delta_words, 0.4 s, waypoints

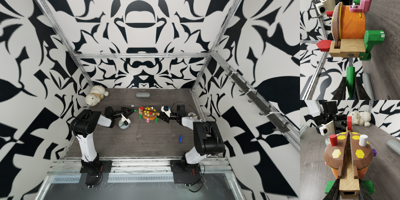R 75 677 387, -94 27 23, 24 0 97, 26. L -141 684 435, 95 1 30, -1 100 -2, 13. Camera 801, 0 78 63, 100 -1 0

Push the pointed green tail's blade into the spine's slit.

R left 2 down 1 near 1 tipaway 0 close 26 L right 19 up 1 near 6 tipaway 0 close 13
